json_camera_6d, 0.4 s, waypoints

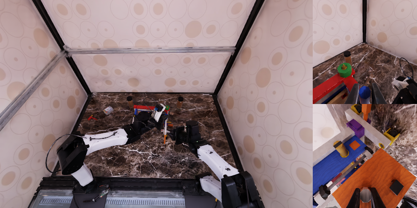R 81 171 829, -66 -10 75, -5 99 9, 15. L 55 64 779, 75 -36 55, 64 58 -50, 21. Camera 885, -1 -64 -77
{"right": {"position": [0.081, 0.171, 0.829], "rotation": [0.751, -0.017, 0.660, -0.054, 0.995, 0.087], "gripper": 0.015}, "left": {"position": [0.055, 0.064, 0.779], "rotation": [0.139, -0.730, -0.670, 0.644, 0.580, -0.499], "gripper": 0.021}}

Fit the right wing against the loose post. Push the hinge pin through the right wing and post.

{"right": {"position": [0.082, 0.171, 0.830], "rotation": [0.752, -0.017, 0.659, -0.055, 0.995, 0.089], "gripper": 0.027}, "left": {"position": [0.055, 0.064, 0.779], "rotation": [0.138, -0.729, -0.671, 0.644, 0.580, -0.498], "gripper": 0.021}}
